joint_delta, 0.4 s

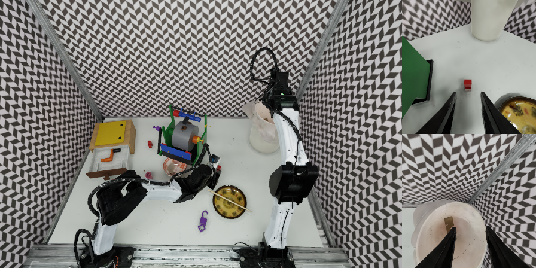R joints -2 116 128 -44 23 -16, 556 -392 337, 75 -43 -50, -21 -88 43, 50. L joints -57 119 66 22 -17 -10, 343 -121 70, 69 -52 -50, -60 -80 1, 42. Camera -103 -68 887, 63 2 -78, 1 -100 -1

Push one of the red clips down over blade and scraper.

R500500500500500500501 L520538528515533522499
